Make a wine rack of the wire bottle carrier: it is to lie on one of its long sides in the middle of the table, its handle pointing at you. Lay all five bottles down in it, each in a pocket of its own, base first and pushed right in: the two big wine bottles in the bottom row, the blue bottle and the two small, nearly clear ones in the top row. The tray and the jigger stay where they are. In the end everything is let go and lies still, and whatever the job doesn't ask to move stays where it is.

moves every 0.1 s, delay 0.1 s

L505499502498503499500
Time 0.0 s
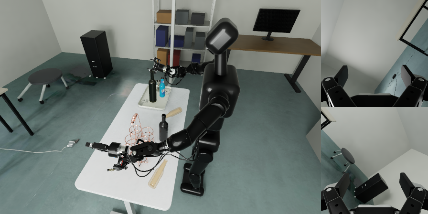C540 R468684635409487540532417546088e572669575 L408680385401490512503413451087e529663379

L510499505497506498500
L520498507494510495500
L528496510492514493500
L541492512489518491490
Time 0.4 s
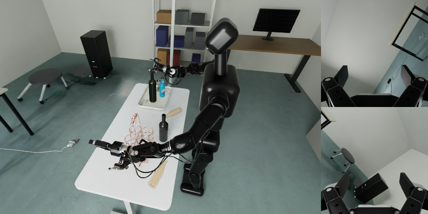C540 R468684635409487540532417546088e572669575 L413679389403496525493410456087e534659372

L551491515488520488490
L560489517487520486484
L565487519486520486489
L567487522486519486486
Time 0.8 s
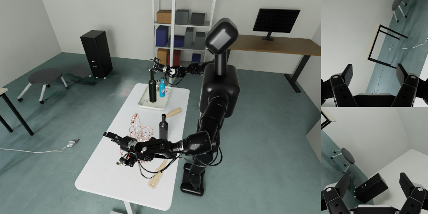C540 R468684635409487540532417546088e572669575 L435676399416519551465409477072e546642360

L566487523487517486491
L559489530489516488495
L552489535490515490500
L532494539494511492500
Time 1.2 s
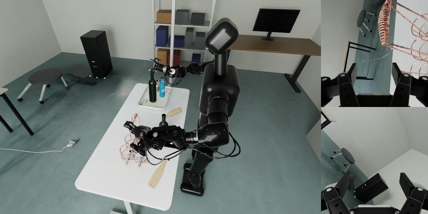C540 R468684635409487540532417546088e572669575 L461673412438544565444417503061e557627356

L514498540497508494500
L505503533499505495500
L500503525500503497500
L499501513
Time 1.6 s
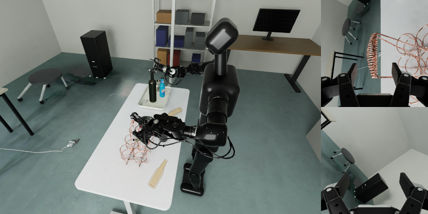C540 R468684635409487540532417546088e572669575 L466673425448553567437423513061e555628357

L500499506
hold
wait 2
L498502506
L496505511
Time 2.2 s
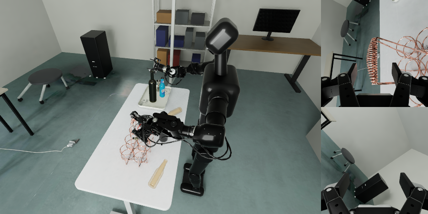C540 R468684635409487540532417546088e572669575 L466674427449553568437423513061e553630357

L492509517501500501490
L489512521501501501490
L491512518501501499488
L493509514501500499493
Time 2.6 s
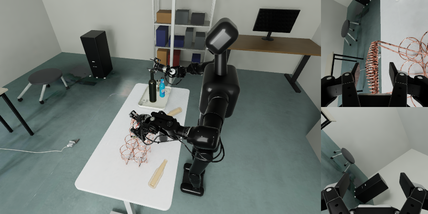C540 R468684635409487540532417546088e572669575 L462677433449553568438423513051e548634358

L496505507500500500460
L499502502500500500460
L499501499500500500468
L501504499499500499478
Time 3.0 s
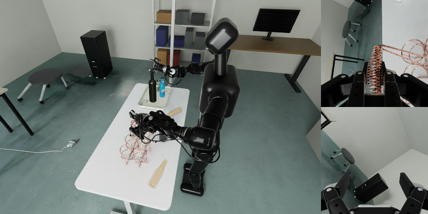C540 R468684635409487540532417546088e572669575 L460678436449552569438422512023e546636360

L501504499499500499478
L501504499499500499478
L501504499
L501504499
L501504499
L501504499
L501504499
L501504499
L501504499
L501504499
L501498499
L501492500
L499488511501500502490
L495484523502501505490
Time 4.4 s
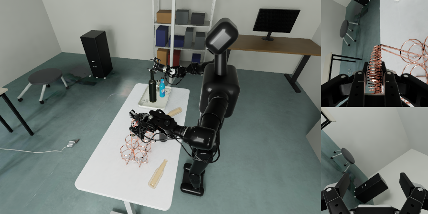C540 R468684635409487540532417546088e572669575 L461678436449554567437423514023e545636360

L493483540503502509490
L491483550504502512490
L493486557505504512490
L493489558505504511490e472514523
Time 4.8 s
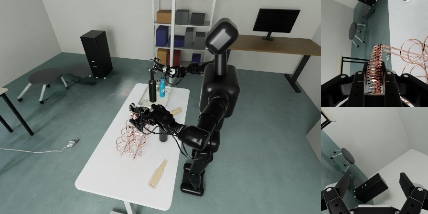C540 R468684635409487540532417546088e572669575 L457674450444546569447416513023e539640364

L493490558505503512490e472515526
L492489558505503513490
L492492558505503512490
L493496558505503511490
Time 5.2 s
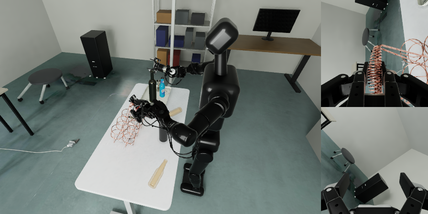C540 R468684635409487540532417546088e572669575 L453674471439534572462408511023e528648374

L493496558505503511490
L494499557505503511490
L494501556505503510490
L494504556504503509490
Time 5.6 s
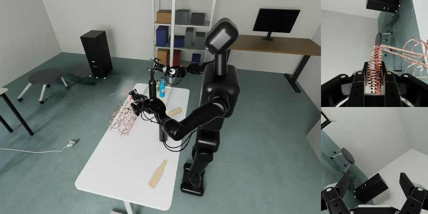C540 R468684635409487540532417546088e572669575 L449674493437520575477403507023e520656389

L504506544502502504490
L515509533
L528512512499502497490
L500500500500500500490
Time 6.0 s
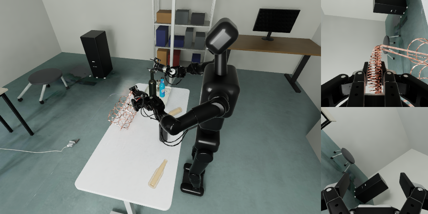C540 R468684635409487540532417546088e572669575 L448674504436514576484401505023e517659400

L500500500500500500490
L492501491499495500490
L503502500
L502502501
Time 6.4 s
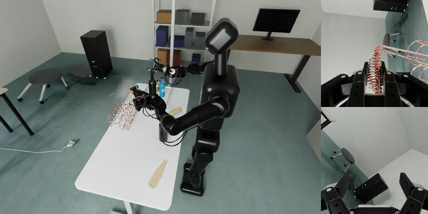C540 R468684635409487540532417546088e572669575 L449674504435514575485401505023e517660400

L501502500
L501502500
L498499504500501501490
L496496508501502502490
L492497513502502504490
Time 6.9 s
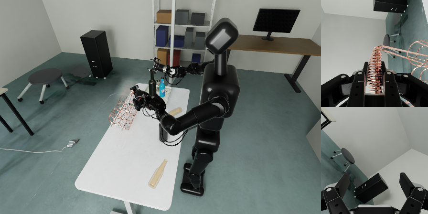C540 R468684635409487540532417546088e572669575 L449674505436514576485401505023e517660401

L490498516502502505490
L505502508501501503490
L521505498500501500490
L529507493499501497490
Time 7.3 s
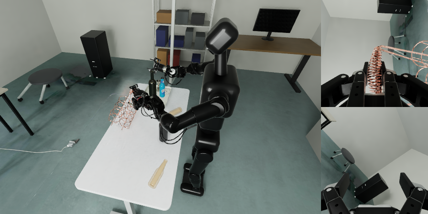C540 R468684635409487540532417546088e572669575 L449674509437509577490401503023e517661403

L529509490498500495490
L530512490497500493490
L529514490497500492490
L528516489497500492490
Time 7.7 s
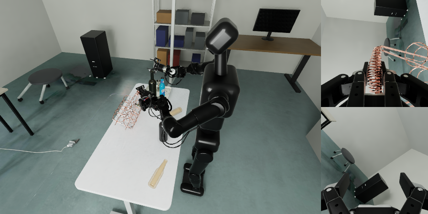C540 R468684635409487540532417546088e572669575 L461675506438513577484401504023e519662397

L528517489497500492490
L529520488496500492490
L531523488496500491490
L535528487496500489490
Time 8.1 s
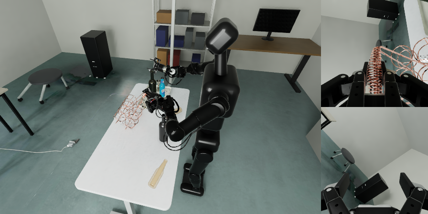C540 R468684635409487540532417546088e572669575 L473679503440521577475403507023e521663392

L538532486495500488490
L538536485495500488490
L537536486495499488490
L535537487496499489490
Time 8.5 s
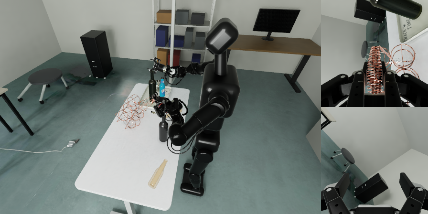C540 R468684635409487540532417546088e572669575 L488691498444533576461409512024e525666388

L534536489496500489490
L531538489496500489490
L529538490497499489490
L527542491496499489490
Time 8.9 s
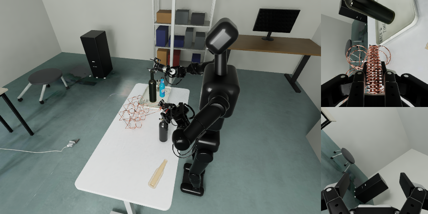C540 R468684635409487540532417546088e572669575 L502705494450545574448416516024e530672385

L526543492496500489490
L521541493497500490490
L517538494497499491490
L512531495497499492490
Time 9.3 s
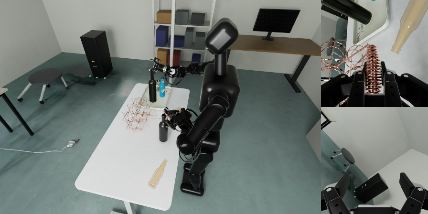C540 R468684635409487540532417546088e572669575 L512722492458555572436426520023e536678384

L509526496498499494490
L506524497499500495490
L506524497498500495490
L503518498498499496490
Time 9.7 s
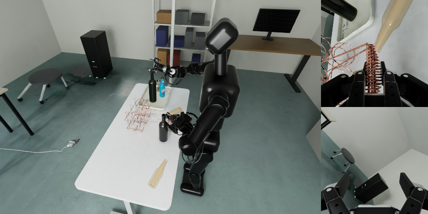C540 R468684635409487540532417546088e572669575 L516733490464561571429433521023e539681384

L503514499499499497490
L501507500500500499529
L499502500500500500529
L497499500500500500523
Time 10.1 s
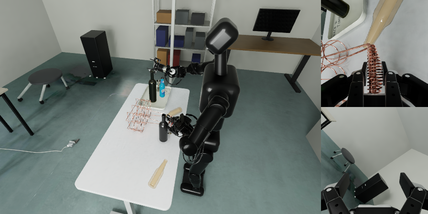C540 R468684635409487540532417546088e572669575 L518738490466563570426436522035e540682385

L497499500500499501506
L496498500e504503499
L497498501
hold
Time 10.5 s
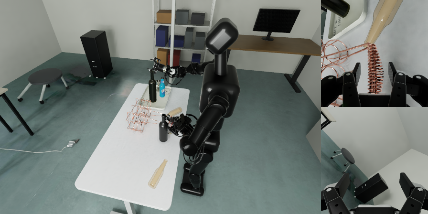C540 R468684635409487540532417546088e572669575 L517738490465563569427436522050e540682385

hold
hold
hold
hold
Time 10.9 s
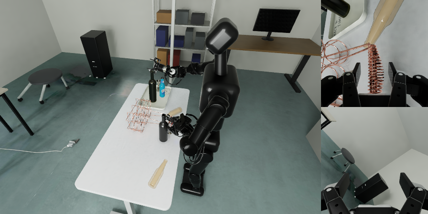C540 R468684635409487540532417546088e572669575 L517737490465563569427436522050e541683385

hold
hold
L502496494
L505491489
L509483481500502501500
